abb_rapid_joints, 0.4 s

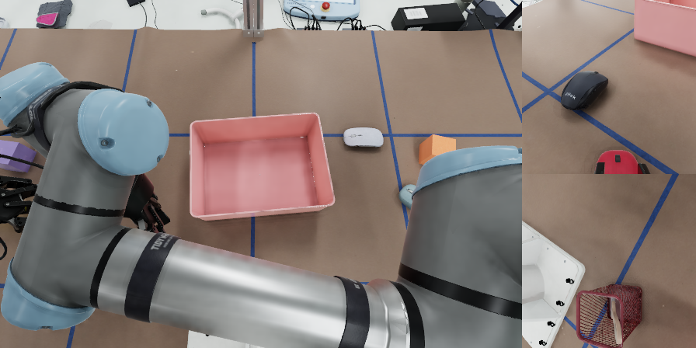R joints 21 -10 59 -121 121 -54, 295 150 170, -39 -25 -89, 78 42 -46, 71. L joints -35 -82 -84 -189 -98 -24, 402 455 72, 42 -56 -71, -80 -60 0, 33. Camera 228 -18 684, 34 -1 -94, -1 -100 1
T_ROB_R: MoveAbsJ [21.5,-9.6,58.8,-120.8,121.3,-53.9], vmax, fine, tool0;
T_ROB_R: g_MoveTo 70.6;
T_ROB_L: MoveAbsJ [-34.5,-81.9,-84.3,-188.9,-98.3,-24.3], vmax, fine, tool0;
T_ROB_L: g_MoveTo 33.2;

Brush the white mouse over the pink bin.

T_ROB_R: MoveAbsJ [21.7,-9.3,58.7,-121.0,121.3,-54.0], vmax, fine, tool0;
T_ROB_R: g_MoveTo 73.2;
T_ROB_L: MoveAbsJ [-34.7,-81.6,-85.0,-188.1,-98.4,-24.0], vmax, fine, tool0;
T_ROB_L: g_MoveTo 32.7;
